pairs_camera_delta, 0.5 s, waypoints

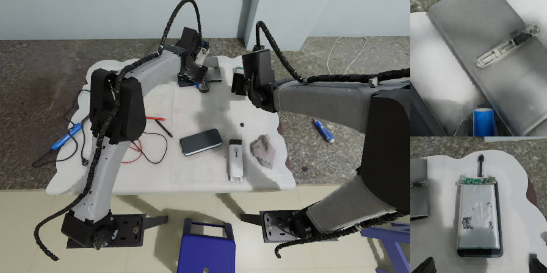R 159 -200 596, 10 -45 89, 99 10 -6, 82. L -22 -262 707, 27 -12 95, 88 43 -19, 24. Camera 552, 0 -42 -91

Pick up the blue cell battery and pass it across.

R: position x=-1 y=-2 z=+0 rotation rx=+0.1 ry=-0.5 rz=+0.0 grip=+1 | L: position x=+1 y=-1 z=+3 rotation rx=+0.3 ry=+0.1 rz=-0.6 grip=-1
